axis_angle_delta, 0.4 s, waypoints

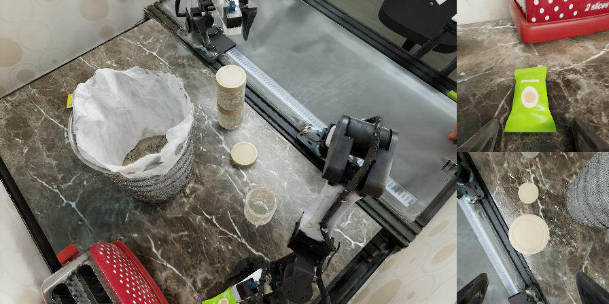R 121 -15 302, 17 32 -93, 89 -46 1, 93. L 453 407 12, 83 -28 -48, -31 -95 0, 80. Camera 479 406 792, -30 -34 -89, -75 66 0

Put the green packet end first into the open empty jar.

right gripper: 9.4
left position: 0.6 0.1 -1.0; rotation: -0.22 -0.63 -0.75 0.8; gripper: 8.0
